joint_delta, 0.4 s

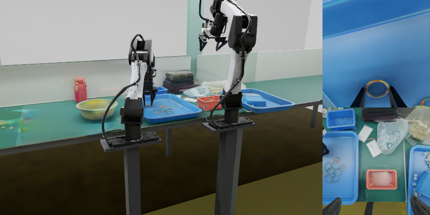R joints -13 77 99 -84 -7 -12, 278 -275 315, 50 1 -87, 0 -100 -1, 92. L joints -27 138 115 -67 1 -14, 412 15 15, 0 -1 -100, -23 -97 1, 32. Camera -957 515 455, 88 -37 -30, -39 -92 0

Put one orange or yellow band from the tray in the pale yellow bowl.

R601454414550539560464 L501445476513493500495
